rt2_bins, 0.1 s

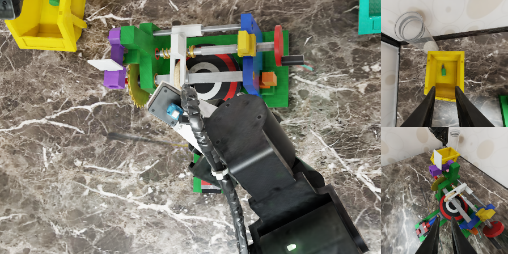R 351 -30 177, 46 68 -58, 83 -56 0, 22. L 559 288 158, 55 9 -83, -6 -99 -15, 36. Camera 299 -189 692, 7 32 -95, 3 -95 -32

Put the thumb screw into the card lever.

0 128 128 128 128 128 128 195 128 131 120 128 133 128 157
